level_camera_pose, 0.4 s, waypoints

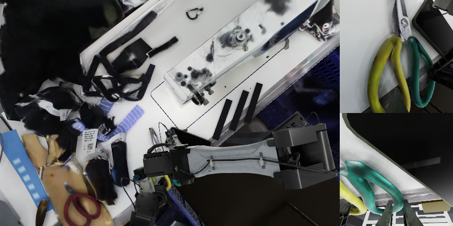R 40 755 -100, 5 96 -26, 93 5 36, 17. L -29 756 -144, 27 80 53, 88 -43 20, 0. Camera 773, 0 99 11, 100 0 0
R510689225505596474593505536017 L493689214527580553588457520000

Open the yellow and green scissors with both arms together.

R510689225505596474593505536004 L488689214527580553588457520000
